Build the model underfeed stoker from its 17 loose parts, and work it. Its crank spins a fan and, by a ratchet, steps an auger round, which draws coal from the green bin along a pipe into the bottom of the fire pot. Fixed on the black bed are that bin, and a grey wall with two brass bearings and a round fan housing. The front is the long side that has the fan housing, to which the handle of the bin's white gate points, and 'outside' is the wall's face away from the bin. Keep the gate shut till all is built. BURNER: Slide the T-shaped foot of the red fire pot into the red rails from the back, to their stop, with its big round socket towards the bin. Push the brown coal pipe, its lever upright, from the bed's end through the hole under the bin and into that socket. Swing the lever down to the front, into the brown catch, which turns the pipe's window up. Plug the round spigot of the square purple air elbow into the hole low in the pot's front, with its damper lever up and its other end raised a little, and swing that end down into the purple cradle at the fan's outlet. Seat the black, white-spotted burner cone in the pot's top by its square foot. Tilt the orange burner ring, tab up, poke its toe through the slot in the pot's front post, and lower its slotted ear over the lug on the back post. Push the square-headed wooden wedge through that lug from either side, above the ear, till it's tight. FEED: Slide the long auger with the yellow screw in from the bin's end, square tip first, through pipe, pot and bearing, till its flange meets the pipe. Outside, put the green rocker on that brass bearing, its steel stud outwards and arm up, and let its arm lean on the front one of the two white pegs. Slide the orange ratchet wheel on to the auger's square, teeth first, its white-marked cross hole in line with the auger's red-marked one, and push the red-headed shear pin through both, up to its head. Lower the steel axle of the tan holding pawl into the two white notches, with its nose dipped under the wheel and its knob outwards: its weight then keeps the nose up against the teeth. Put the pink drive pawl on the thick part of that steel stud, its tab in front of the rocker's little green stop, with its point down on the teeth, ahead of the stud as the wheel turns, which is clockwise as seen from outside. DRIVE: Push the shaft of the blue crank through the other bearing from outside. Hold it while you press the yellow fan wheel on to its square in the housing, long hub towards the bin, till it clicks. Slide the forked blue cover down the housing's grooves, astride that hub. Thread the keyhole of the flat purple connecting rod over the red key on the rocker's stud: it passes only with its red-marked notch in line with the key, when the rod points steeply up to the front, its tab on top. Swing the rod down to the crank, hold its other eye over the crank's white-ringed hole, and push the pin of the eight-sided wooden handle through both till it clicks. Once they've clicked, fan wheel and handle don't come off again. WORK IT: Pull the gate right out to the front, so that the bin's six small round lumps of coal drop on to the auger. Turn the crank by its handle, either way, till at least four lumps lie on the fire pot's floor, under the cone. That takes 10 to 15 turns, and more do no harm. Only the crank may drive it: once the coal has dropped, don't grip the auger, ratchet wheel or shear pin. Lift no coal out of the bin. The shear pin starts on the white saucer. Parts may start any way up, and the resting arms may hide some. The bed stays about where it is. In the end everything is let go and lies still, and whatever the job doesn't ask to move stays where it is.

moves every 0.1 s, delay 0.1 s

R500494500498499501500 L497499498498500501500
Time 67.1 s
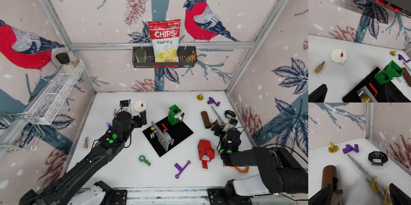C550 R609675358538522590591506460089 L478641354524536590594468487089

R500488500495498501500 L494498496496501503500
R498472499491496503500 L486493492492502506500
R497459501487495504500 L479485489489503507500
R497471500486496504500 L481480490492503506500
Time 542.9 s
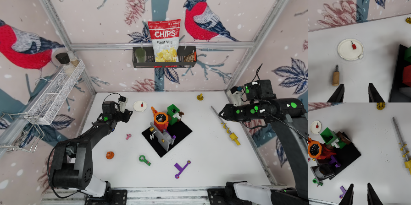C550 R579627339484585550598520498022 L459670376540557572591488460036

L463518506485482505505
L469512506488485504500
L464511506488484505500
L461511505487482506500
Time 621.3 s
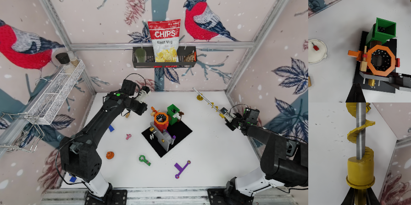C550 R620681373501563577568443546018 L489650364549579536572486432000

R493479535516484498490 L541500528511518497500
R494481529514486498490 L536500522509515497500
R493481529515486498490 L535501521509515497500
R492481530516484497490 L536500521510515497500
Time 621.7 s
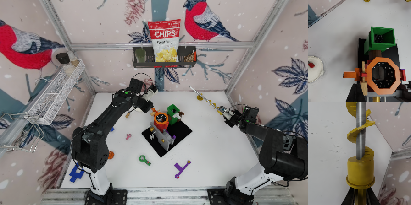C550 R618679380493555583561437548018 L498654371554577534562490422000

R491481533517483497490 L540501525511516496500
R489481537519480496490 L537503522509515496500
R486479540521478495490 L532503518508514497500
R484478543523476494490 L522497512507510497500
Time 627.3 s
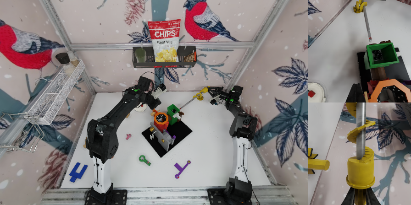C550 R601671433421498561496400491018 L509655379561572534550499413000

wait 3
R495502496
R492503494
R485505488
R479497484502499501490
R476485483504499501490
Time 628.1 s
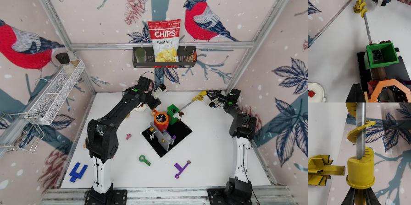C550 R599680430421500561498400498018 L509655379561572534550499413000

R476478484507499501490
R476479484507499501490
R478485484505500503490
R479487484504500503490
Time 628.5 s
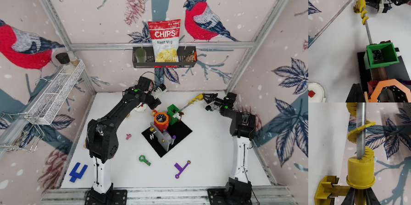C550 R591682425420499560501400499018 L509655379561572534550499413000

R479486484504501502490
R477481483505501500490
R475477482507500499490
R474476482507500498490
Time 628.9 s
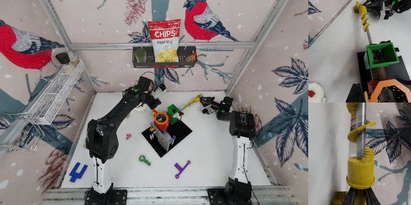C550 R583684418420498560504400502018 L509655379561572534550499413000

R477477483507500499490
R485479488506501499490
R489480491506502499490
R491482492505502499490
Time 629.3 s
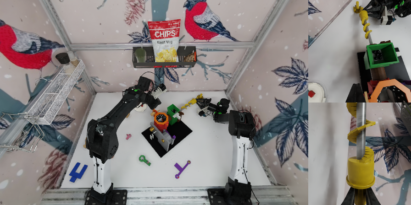C550 R577683414419497559504400500018 L509655379561572534550499413000

R491482491504502499490
R491481492504501499490
R492481493505501499490
R493482494505501499490
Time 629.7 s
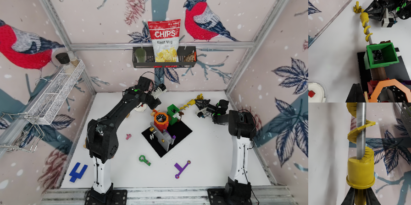C550 R574683412420497560504400500018 L509655379561572534550499413000

R492484493505501499490
R492484493504501499490
R493483494504500499490
R496482496504500499490
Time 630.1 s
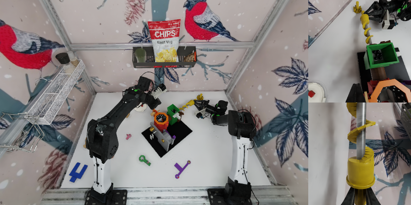C550 R572683410420497560504400500018 L509655379561572534550499413000

R498482498505501499490
R499484498504501499490
R499485498504501499490
R499485497504500499490
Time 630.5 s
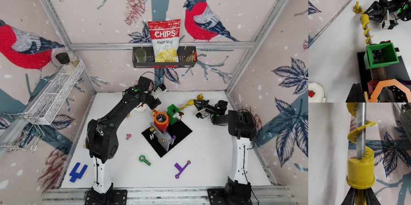C550 R572682410420497560503400499018 L509655379561572534550499413000

R499485497504500499490
R499485497504500499490
R499485497504500499490
R499485497504500499490
R499485497504500499490
R499486498504500500490
R499490499503500500490
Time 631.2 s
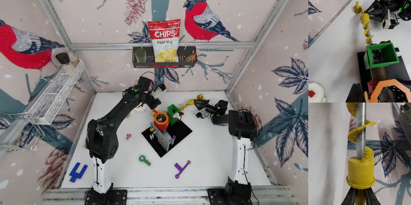C550 R572680410420496560503400498018 L509655379561572534550499413000

R499497499
hold
R499502499
R499502500
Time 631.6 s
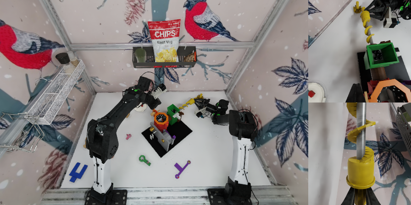C550 R572678410420495560503400495018 L509655379561572534550499413000

R499502500
R499502500
R499502500
R499502500
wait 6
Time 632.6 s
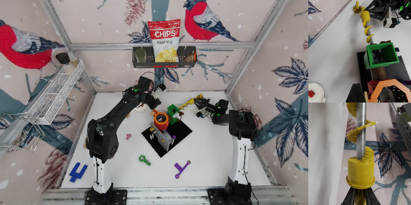C550 R571678410420495560503400495018 L509655379561572534550499413000

hold
R499502499
R498502498
R495502495
R492500494
R491497493
R491492493503501499490
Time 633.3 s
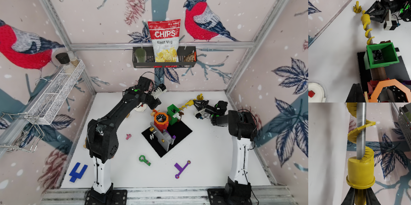C550 R570681408420496560504400499018 L509655379561572534550499413000

R491489494504501499490
R492488494505501499490
R491490494505500499490
R488491492504499499490
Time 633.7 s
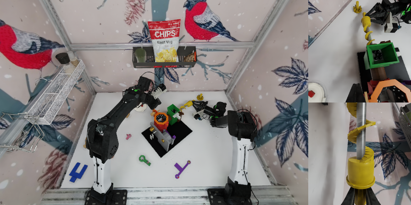C550 R568680406422497562504400499018 L509655379561572534550499413000

R485492491504498499490
R483491490504497499490
R482491491504495499490
R480491489504494499490
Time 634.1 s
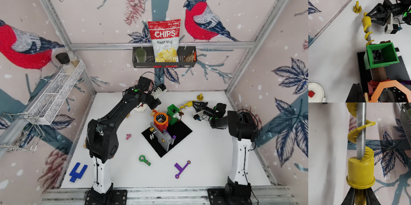C550 R568681406425497566503400499018 L509655379561572534550499413000

R478492488504493499490
R477492487504493499490
R475491487504492499490
R473491486505492499490
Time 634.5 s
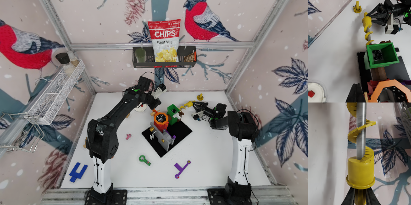C550 R569681405426497567503400499018 L509655379561572534550499413000

R473491487505491499490
R473491487505490499490
R472491488504490499490
R472491488504490499490
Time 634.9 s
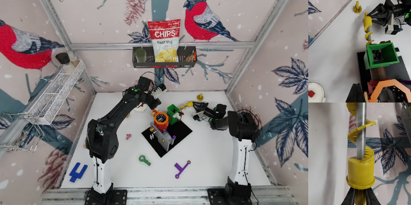C550 R569681405427497568503400499018 L509655379561572534550499413000

R472491488504490499490
R472491488504490499490
R473491488504490499490
R474492488504490499490
R474492488504490499490
R474492488504490499490
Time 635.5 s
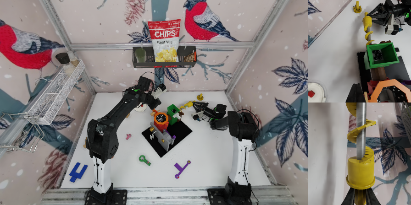C550 R569680405427497569503400499018 L509655379561572534550499413000

R474492488504489499490
R474492488504489499490
R473492488504489499490
R473492488504489499490
R474492488504489499490
R474492488504489499490
R474492488504489499490
R500500500500500500490
hold
hold
R498500499
hold
R499500500
R500500500
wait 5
R501502501
R502504503500497500490
R503502506501495500490
R504501508501493500490
R507506508500493500490
R511514509497496500490
R513522507495498500490
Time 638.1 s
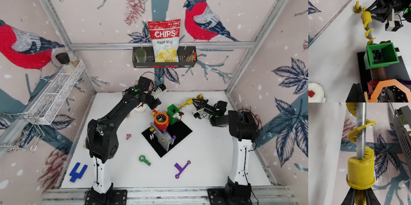C550 R566674407421493561503400491018 L509655379561572534550499413000

R514522507494500500490
R515520507495501500490
R516519508495502500490
R517520508496503500490
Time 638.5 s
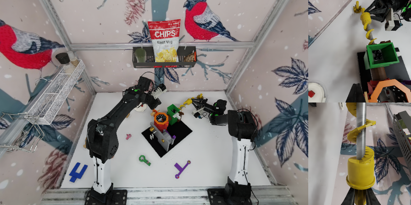C550 R566674407419493558503400492018 L509655379561572534550499413000

R517518507496505500490
R516514507496506500490
R516514506496506500490
R516514506496506500490
R516514506496506500490
R516514506496506500490
R516514506496506500490
R516514506496506500490
R517514506496506500490
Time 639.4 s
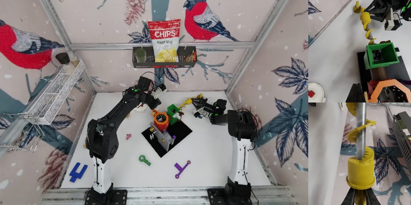C550 R566674407418493557503400493018 L509655379561572534550499413000

R515513505497505500490
R513512504498504500490
R509511503498503500490
R507511503498503500490
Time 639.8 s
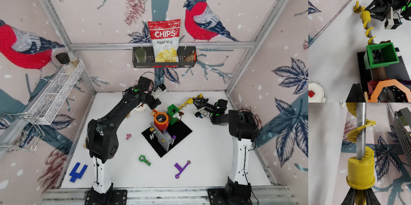C550 R568675408420494559503400493018 L509655379561572534550499413000

R506511503498503500490
R506511503498503500490
R507511503498503500490
R506511502498502500490
R506511502498502500490
R506511502498502500490
R506511502498502500490
R506511502498502500490
R506511502498502500490
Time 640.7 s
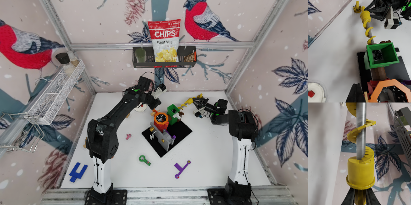C550 R568675408420494560503400493018 L509655379561572534550499413000

R505510502
R503505502
hold
hold
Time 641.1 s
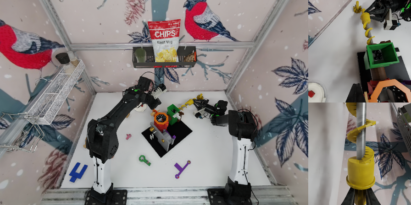C550 R569678408421495561503400495018 L509655379561572534550499413000

R500498500
R500498500
hold
R500498500
R499498500
R500498500
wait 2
R499491499502501500490
R498485498504501500490
R497485497504501500490
R495485495504501500490
R495483496504500499490
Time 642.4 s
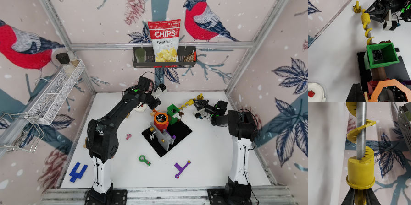C550 R570679408422496562503400496018 L509655379561572534550499413000

R496482497505500499490
R498482499505500499490
R498485499504500500490
R498487499503499500490
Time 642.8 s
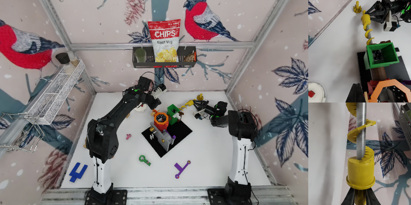C550 R570680408422496563502400497018 L509655379561572534550499413000

R498490499
R498492499502499500490
R497492499
R497492499
R496492499
R496492499
R497492499
R498492499
R497492499
R498492499
R498492500
R499492500
R499492500
R499492500
R499492500
R499493500
R500493500
R500493500
R500493500
R499494500
R499494500
R499494500
R500494500
R500494500
R500494500
R500494500
R500494500
R499494500
R500495500
R500495500
R500497500
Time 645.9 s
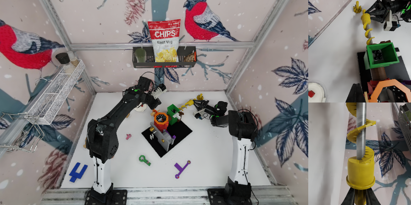C550 R570679408422495563502400496018 L509655379561572534550499413000

R499497500
R499497500
R500497500
R500497500
R500497500
R500497500
R500497500
R499498500
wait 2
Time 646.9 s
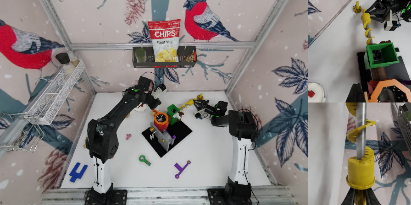C550 R570678408422495563502400495018 L509655379561572534550499413000

hold
R499500499
R498500499
R497499498
R495499497
R494500496
R493502495
R491504494
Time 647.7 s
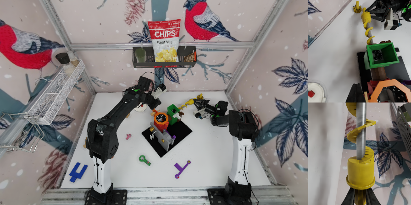C550 R570677408422494563502400494018 L509655379561572534550499413000

R491505494
R491504494
R492503495
R494503496
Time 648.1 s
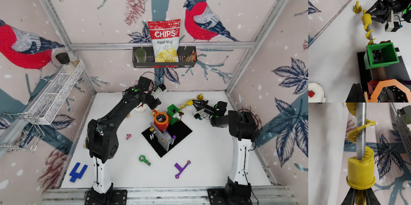C550 R567677406421495562502400494018 L509655379561572534550499413000

R495504497
R496504499
R497505499
R497505499
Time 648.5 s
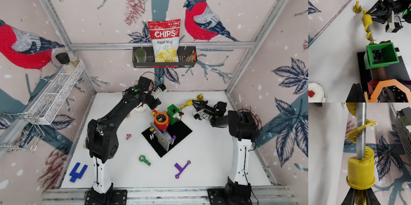C550 R567677405421494561502400494018 L509655379561572534550499413000

R497505499
R497505499
R497505499
R498504499
R499502500
hold
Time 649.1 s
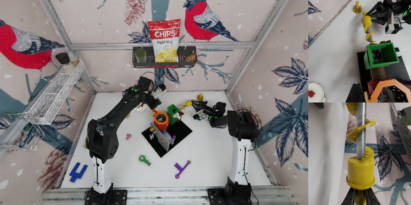C550 R566678405422495562502400495018 L509655379561572534550499413000

hold
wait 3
R499500499
R498501498
R495500497
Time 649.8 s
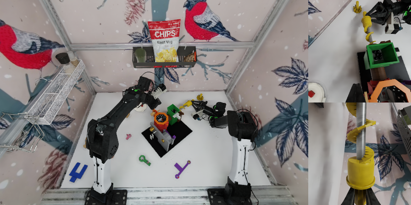C550 R566678405422495563502400495018 L509655379561572534550499413000

R493500496
R494499497
R494498497
R494498497
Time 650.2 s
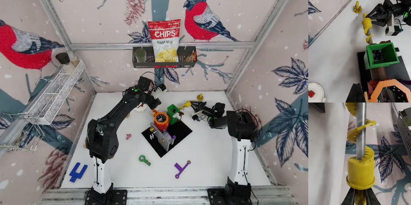C550 R564679404422496562502400496018 L509655379561572534550499413000

R496498497
R496498497
R497499498
R498499499
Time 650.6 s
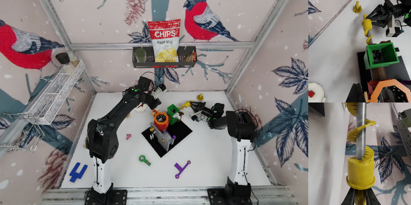C550 R563678403422496562502400496018 L509655379561572534550499413000

hold
hold
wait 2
R498499499
R498499498
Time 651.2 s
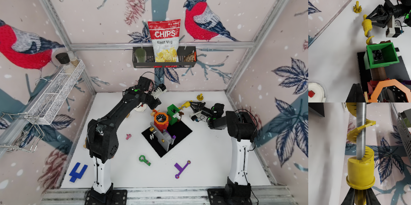C550 R563678403422495563502400496018 L509655379561572534550499413000

R496500496
R495500495
R495500496
R496499497
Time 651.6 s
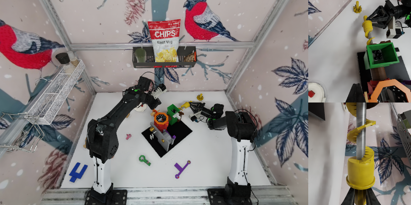C550 R561678401422496562502400496018 L509655379561572534550499413000

R499499499
hold
hold
hold
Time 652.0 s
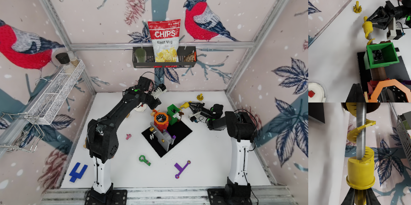C550 R560678401422495562502400495018 L509655379561572534550499413000

hold
R500500500
R499500499
R497500498
R496500497
R494500496
R494499496500500500490
R494499496
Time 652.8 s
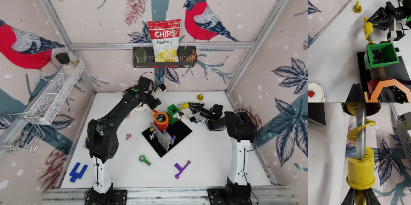C550 R559678400422496563502400496018 L509655379561572534550499413000

R494499497
R495499497
R496500498
R498500499
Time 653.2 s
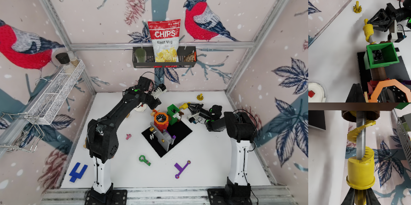C550 R558678399422496563502400496018 L509655379561572534550499413000

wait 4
R497499498
R496499497
R492500494
R490500492
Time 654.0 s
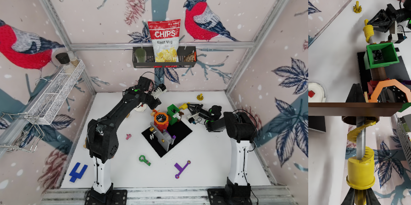C550 R556678398422496563502400496018 L509655379561572534550499413000

R489500491
R489499491
R489499492
R489499492
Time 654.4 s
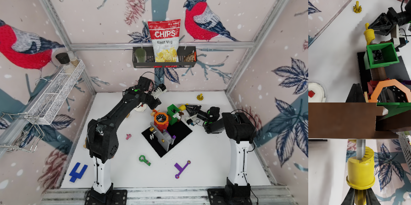C550 R552678395422496563502400497018 L509655379561572534550499413000

R489499492500500499490
R489499491
R489499492
R489500491
